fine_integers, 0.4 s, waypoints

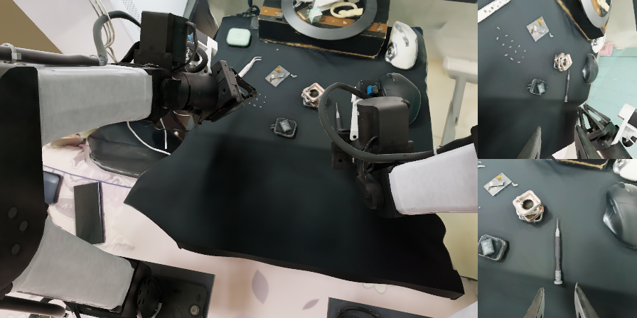R 341 -103 78, 62 12 -78, 17 -98 -1, 28. L 357 99 157, 42 -57 -70, 24 -67 70, 32. Camera 60 6 681, 32 15 -94, 18 -98 -9
34146,-10316,7842,-28870,-2465,-10208,2826,35657,9895,15691,23316,5090,4093,3168

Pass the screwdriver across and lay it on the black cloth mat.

31077,-11060,9239,-28926,-2568,-10109,2888,35662,9893,15705,23326,5093,4101,3246
